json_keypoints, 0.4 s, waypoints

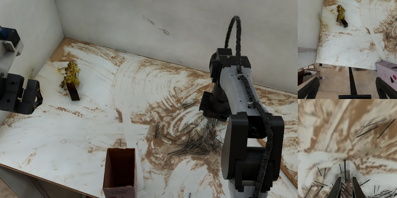R 488 -158 17, 1 -1 -100, -14 -99 1, 19. L 278 272 311, 47 -1 -88, -2 -100 0, 93. Camera -40 -59 823, 57 11 -81, 19 -98 0
{"right": {"points": [486.0, -157.5, 136.8, 490.2, -139.2, 16.7, 484.9, -177.5, 16.9]}, "left": {"points": [222.5, 273.3, 417.4, 277.3, 215.3, 311.4, 279.4, 328.5, 311.0]}}

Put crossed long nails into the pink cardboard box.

{"right": {"points": [489.2, -158.6, 128.5, 496.4, -140.7, 8.5, 491.4, -178.9, 8.7]}}
